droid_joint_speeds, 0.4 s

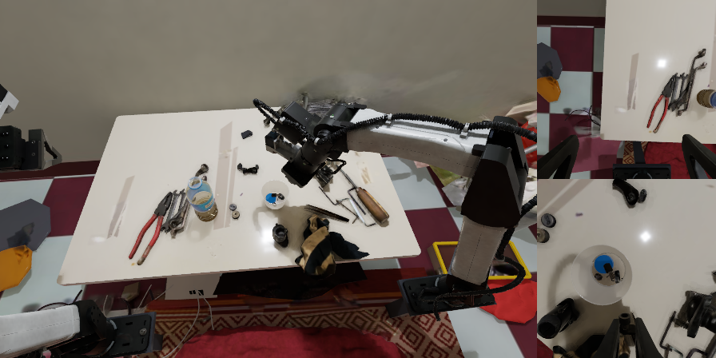R joints 48 114 96 -55 1 4, 302 -69 115, 21 20 -96, 70 -71 0, 14. L joints 13 77 98 -85 6 12, 273 445 307, 45 -1 -89, 0 -100 1, 94. Camera -77 43 691, 55 -7 -83, -12 -99 0

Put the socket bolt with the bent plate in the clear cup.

[0.09, 0.36, 0.30, 0.18, 0.04, 0.16, 0.91, 0.00, 0.00, 0.00, 0.00, 0.00, 0.00, 0.00]
